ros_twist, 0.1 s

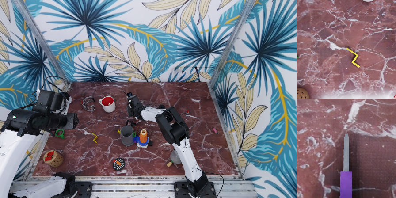R 490 34 22, 64 31 -70, 45 -89 1, 27. L 232 271 289, 49 0 -87, 1 -100 0, 52. Camera -109 -65 883, 62 -1 -78, 0 -100 1

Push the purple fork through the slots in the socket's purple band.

right_twist: {linear: {x: 0.004, y: 0.003, z: 0.012}, angular: {x: 0.02, y: -0.03, z: 0.05}}
right_gripper: {position: 0.027}
left_twist: {linear: {x: 0.000, y: 0.000, z: 0.000}, angular: {x: 0.00, y: 0.00, z: 0.00}}
left_gripper: {position: 0.052}
